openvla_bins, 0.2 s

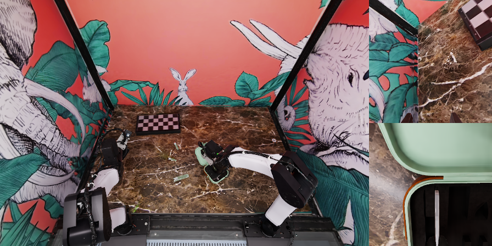R 148 255 881, -8 52 85, 83 -44 34, 2. L -342 97 875, -28 -39 88, 76 47 45, 33. Camera 880, 1 -63 -78

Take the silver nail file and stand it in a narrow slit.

128 129 129 133 126 130 0 128 128 128 128 128 128 95
